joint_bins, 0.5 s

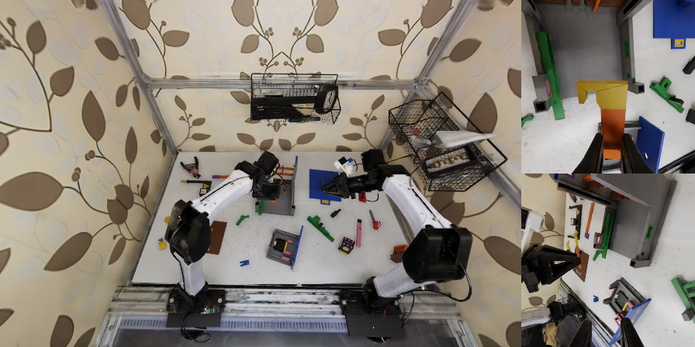R joints 2 90 78 -57 -49 12, 334 -166 225, 21 77 -60, 10 -63 -77, 23. L joints -36 105 93 -54 10 -27, 343 29 163, 22 -36 -91, -21 -92 32, 17. Camera -127 70 889, 63 1 -78, 1 -100 -1

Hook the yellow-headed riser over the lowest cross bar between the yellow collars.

133 128 122 140 132 137 63 110 132 135 148 139 127 0
